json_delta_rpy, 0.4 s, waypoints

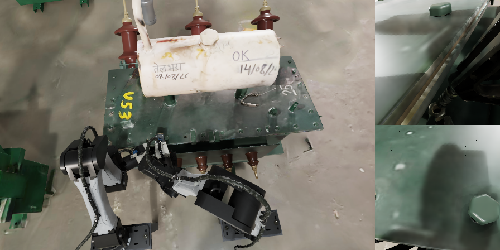R 308 74 -28, 77 16 -62, 12 -99 -10, 15. L 323 101 -70, 44 -87 -21, -90 -43 -9, 9. Camera 58 -22 803, 38 -2 -92, -10 -100 -1

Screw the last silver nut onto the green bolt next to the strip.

{"right": {"position": {"x": 2.9, "y": 1.6, "z": -2.0}, "rotation": {"roll": 0.1, "pitch": -0.2, "yaw": 0.0}, "grip": 0.00}, "left": {"position": {"x": 3.5, "y": 1.5, "z": 0.0}, "rotation": {"roll": 0.4, "pitch": -0.3, "yaw": 1.1}}}
